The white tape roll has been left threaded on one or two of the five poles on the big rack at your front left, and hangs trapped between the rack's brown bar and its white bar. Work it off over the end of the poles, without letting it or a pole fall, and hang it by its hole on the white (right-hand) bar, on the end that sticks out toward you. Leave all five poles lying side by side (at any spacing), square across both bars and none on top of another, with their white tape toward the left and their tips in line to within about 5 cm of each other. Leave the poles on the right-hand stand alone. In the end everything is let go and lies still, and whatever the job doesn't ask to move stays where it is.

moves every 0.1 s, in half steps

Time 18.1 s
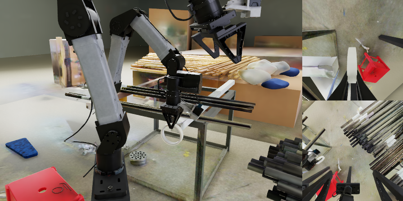C516 R541512384545589509519500402095 L519588463497600502453500412018

L495480505497506495490
L499482504497504495490
L503482503495504495490
L506482501495504495490
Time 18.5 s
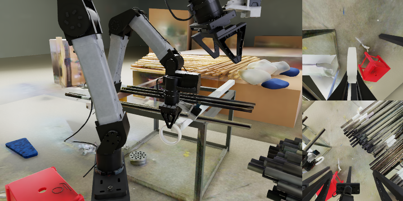C516 R541512384545589509519500402095 L518588463496600502452500412018

L506480500496504493490
L507480498496504493490
L506480500495502495490
L506482500
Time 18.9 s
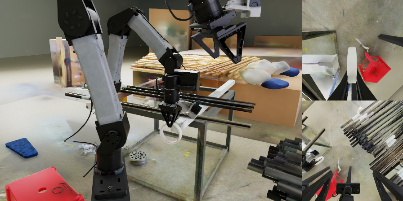C516 R541512384545589509519500402095 L518586463499600500451500413018

L504490499
L502496500
hold
hold
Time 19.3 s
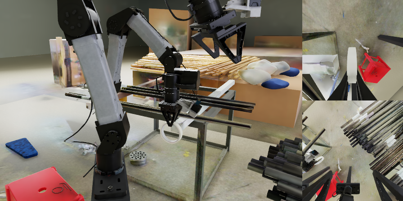C516 R541512384545589509519500402095 L518586463499600499451499413018

hold
L502498499
L504498499
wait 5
L500502506
L501502511
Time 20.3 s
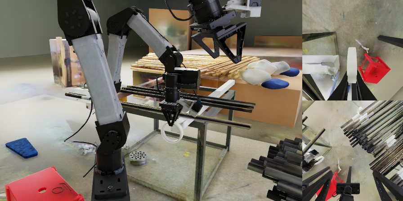C516 R541512384545589509519500402095 L519585463500600499451499413018

L509502523
L514502535
L522502545
L526502550
